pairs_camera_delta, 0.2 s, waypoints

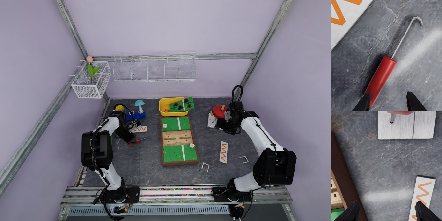R 345 116 855, -15 35 92, 94 35 2, 67. L -222 198 912, 31 59 75, 73 37 -58, 45. Camera 877, -1 -64 -77

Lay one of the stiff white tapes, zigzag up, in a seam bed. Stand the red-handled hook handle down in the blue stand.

R: position x=+20 y=+33 z=-10 rotation rx=+0.4 ry=+6.9 rz=-2.0 grip=-1 | L: position x=+0 y=-17 z=-5 rotation rx=+5.5 ry=+3.4 rz=+4.3 grip=+1
